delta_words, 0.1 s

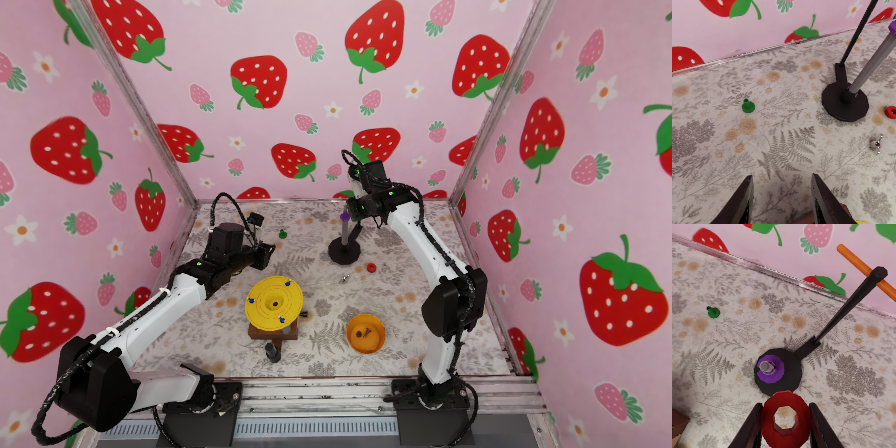R 58 618 580, -26 75 61, 92 0 39, 34. L -215 682 482, 32 60 74, 92 -2 -38, 42. Camera 898, -1 77 64, 100 1 0

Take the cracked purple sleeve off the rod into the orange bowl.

R right 24 up 10 near 14 tipaway 4 cw 2 tipleft 2 close 6 L right 29 up 16 away 18 tipaway 3 tipright 2 close 5
